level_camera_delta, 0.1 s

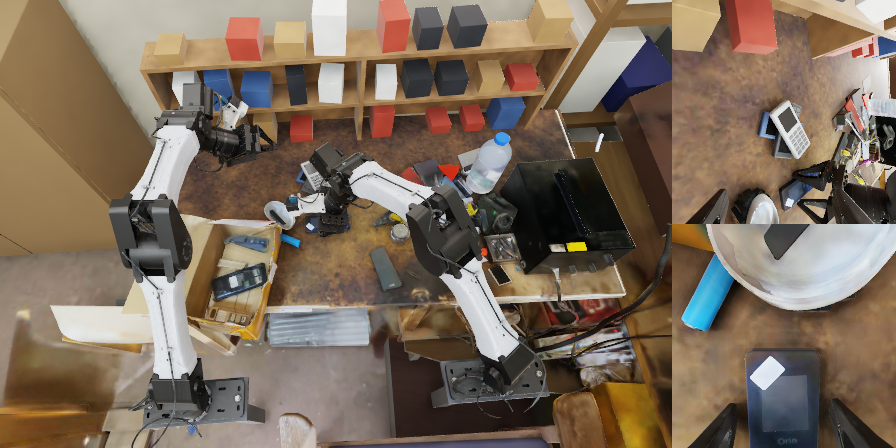R -44 899 487, -35 94 -1, -8 -2 100, 67. L -186 764 607, 63 71 32, 77 -62 -13, 74. Camera 914, -1 88 47, 100 1 0

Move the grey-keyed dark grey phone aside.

R503492497498500498501 L500500500500500500499
